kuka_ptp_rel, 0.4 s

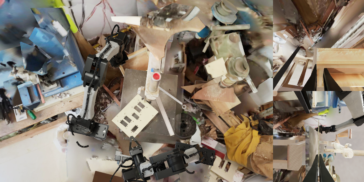R joints 121 121 46 -7 87 -7, -3 46 36, 86 51 -6, 7 1 100, 3. L joints -8 132 94 -55 5 -47, 405 220 -37, -7 -7 -99, 63 -77 1, 14. Camera -126 -15 1419, 26 7 -96, 23 -97 -1

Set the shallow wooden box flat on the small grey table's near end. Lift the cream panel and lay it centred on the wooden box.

R: PTP_REL {A1 6.01, A2 -2.80, A3 1.80, A4 -4.51, A5 0.21, A6 -0.32}
R: GRIP(0.0)
L: PTP_REL {A1 4.81, A2 5.33, A3 9.67, A4 -4.87, A5 -0.04, A6 4.89}
L: GRIP(0.0)
